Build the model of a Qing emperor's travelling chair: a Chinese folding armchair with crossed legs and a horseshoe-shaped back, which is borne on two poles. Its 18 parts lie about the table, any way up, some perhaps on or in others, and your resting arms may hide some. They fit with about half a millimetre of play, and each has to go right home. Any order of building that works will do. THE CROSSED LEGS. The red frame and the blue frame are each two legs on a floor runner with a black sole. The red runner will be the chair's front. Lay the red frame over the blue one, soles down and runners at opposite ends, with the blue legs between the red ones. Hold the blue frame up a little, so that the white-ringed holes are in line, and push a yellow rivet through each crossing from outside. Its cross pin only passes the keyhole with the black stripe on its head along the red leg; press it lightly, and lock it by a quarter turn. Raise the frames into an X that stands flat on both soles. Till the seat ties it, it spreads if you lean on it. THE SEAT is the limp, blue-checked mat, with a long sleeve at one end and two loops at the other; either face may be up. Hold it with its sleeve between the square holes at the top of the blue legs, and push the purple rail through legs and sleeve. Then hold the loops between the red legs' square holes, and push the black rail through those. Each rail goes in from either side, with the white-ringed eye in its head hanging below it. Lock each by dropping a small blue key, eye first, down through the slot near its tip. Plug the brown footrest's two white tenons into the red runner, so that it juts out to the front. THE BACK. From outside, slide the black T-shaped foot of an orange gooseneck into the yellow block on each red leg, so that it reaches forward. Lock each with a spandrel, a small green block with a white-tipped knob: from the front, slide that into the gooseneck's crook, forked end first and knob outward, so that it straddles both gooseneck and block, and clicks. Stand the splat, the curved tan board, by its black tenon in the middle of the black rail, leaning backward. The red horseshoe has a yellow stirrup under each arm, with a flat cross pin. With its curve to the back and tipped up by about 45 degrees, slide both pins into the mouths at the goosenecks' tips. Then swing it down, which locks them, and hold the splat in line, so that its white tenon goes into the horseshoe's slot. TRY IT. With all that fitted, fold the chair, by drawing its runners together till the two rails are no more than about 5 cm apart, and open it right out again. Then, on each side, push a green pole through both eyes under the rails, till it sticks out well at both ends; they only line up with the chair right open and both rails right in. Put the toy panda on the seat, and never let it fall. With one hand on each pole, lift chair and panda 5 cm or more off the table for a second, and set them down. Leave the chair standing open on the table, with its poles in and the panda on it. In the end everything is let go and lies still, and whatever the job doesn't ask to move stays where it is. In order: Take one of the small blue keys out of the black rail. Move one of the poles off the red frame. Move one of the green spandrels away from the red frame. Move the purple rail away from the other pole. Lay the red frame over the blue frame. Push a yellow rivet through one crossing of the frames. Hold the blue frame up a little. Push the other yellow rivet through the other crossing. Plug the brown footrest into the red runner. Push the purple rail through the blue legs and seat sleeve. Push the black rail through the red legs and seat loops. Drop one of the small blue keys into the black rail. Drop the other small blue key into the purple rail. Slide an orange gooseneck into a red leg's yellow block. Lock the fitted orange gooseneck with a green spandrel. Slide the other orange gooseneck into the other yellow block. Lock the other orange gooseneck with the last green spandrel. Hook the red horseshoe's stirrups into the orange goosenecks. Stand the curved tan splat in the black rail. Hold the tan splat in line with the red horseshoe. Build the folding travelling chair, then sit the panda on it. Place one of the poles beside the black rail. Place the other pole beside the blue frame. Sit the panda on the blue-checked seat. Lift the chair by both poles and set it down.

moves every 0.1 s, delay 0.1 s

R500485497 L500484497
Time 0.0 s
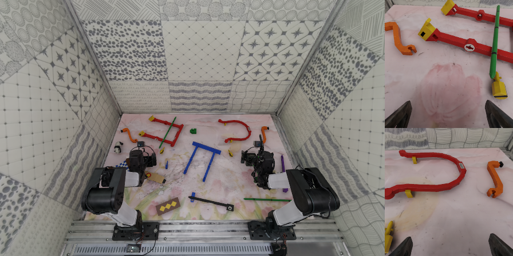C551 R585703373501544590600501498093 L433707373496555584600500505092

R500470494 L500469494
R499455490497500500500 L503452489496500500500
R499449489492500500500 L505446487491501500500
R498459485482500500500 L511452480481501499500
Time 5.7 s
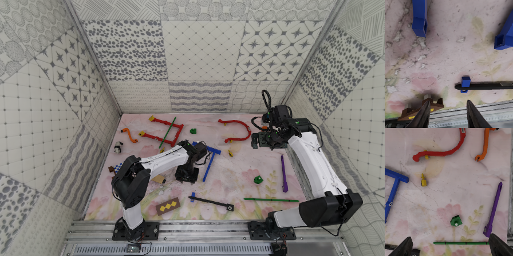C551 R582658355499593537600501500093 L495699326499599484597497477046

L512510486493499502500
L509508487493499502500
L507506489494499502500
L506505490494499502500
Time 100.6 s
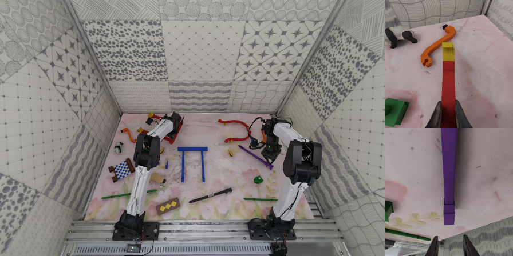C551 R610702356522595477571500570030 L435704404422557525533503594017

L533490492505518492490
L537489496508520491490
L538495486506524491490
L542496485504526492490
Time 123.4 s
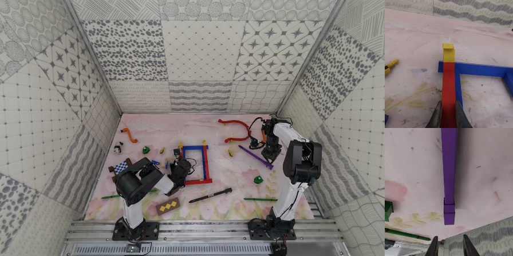C551 R610702356522595477571500570031 L485707367501542591599488505017

L502502499499500506490
L499504499499501507490
L499505499498501508490
L499505499498501509490
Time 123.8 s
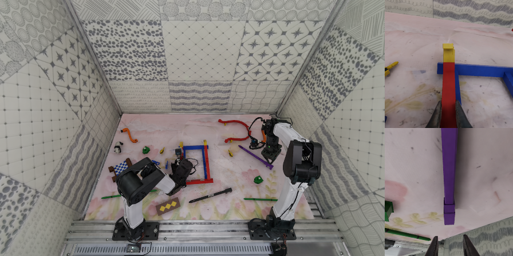C551 R610702356522595477571500570031 L486706367499541591599491505017

L499506498498501510490
L498506498498501508490
L498506498498501506490
L498507498497501505490
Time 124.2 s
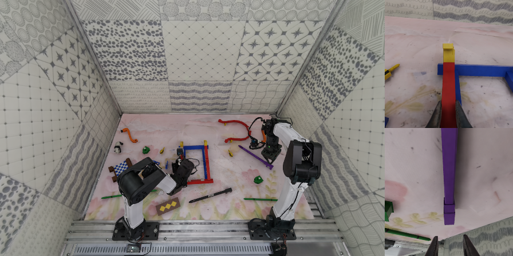C551 R610702356522595477571500570031 L486706368497541591600495505017

L498507498497501505490
L498507498497501504490
L497507498498501504490
L497507497498501503490
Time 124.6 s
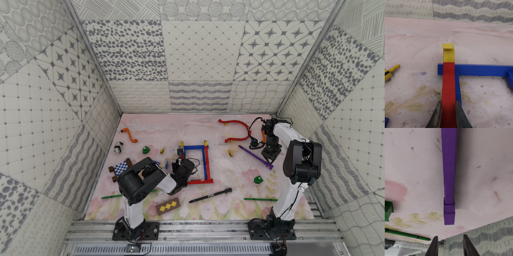C551 R610702356522595477571500570031 L486706368497541591600496505017

L497506497498501503490
L497506498498501503490
L497506497498501502490
L498506497498501502490
L498506497498501502490
L498506497498501502490
L499503495
L500500493498500501490
L500502493498499502490
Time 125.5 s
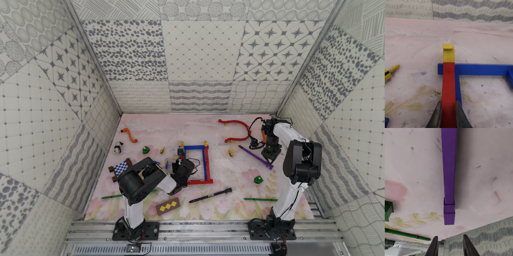C551 R610702356522595477571500570031 L486707367497542591600498504017

L502498496
L502500497
L502501499
L502501501
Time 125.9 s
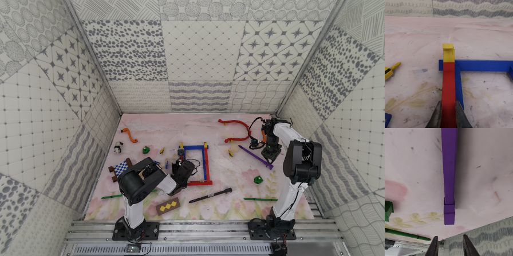C551 R610702356522595477571500570031 L486708367496542591600500505017

L502501502
L502501502
L502501502
L502501502
L502501502
L502501502
L502501502
L502501502
L502501502
L502501502
L502501502
L502501502
L502501502
L502501502
R487500505506505500500 L502501502499499499514
R473501509512509500500 L502501502499499499512
R461501512517513501500 L502496492499499499510
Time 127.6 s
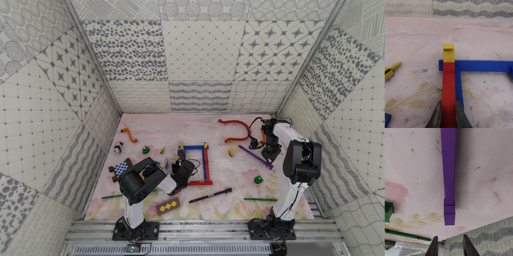C551 R608702356522595478572499569031 L486708367496542591600500505023

R456499515521516503500 L501490480
R456498519523519505500 L501486470
R457499521523520506500 L498481466
R456501522522520508500 L496482477502497499500
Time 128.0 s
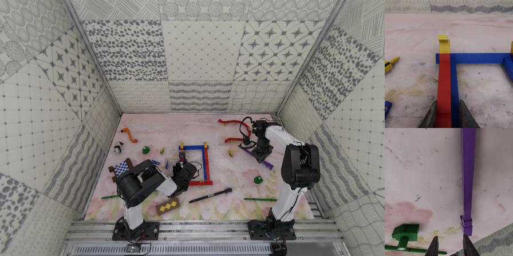C551 R595702359519598492579490560031 L487707361497544590600501503028

R455501522522520509500 L495486488502496498500
R454500522521520511500 L495490495502497498500
R453498523521520513500 L495491498503497498500
R455497524520520514500 L496489499503497498500
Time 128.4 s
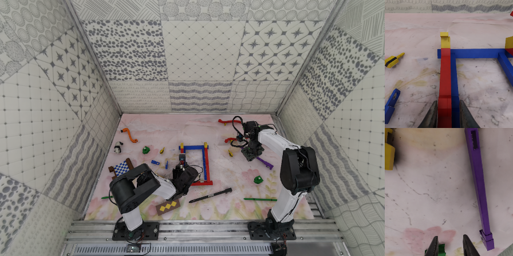C551 R581704362512599506588487545031 L487706357496545589600501503028

R460497523517518514500 L496489499503497498500
R466496521515515513500 L497490499503498498500
R478496517512511510500 L497493499502498499500
R481495515510509509500 L498498499
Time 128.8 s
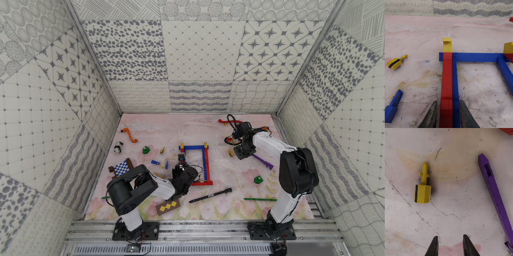C551 R570704366503599517595492530031 L487704357496543590600499505028

R483494514509508508500
R482494514509507508500
R483495512508506507500
R485495511508505506500
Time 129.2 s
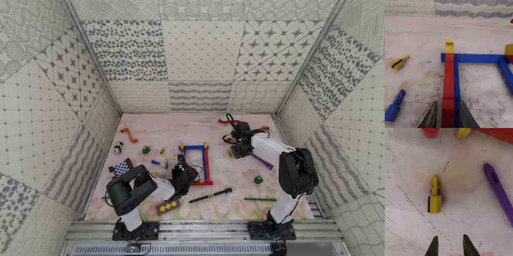C551 R565705368499598521597496523031 L486703357495543590600499506028

R486495511508505506500
R487494511507504506500
R487494511507504506500
R489493511507503505500
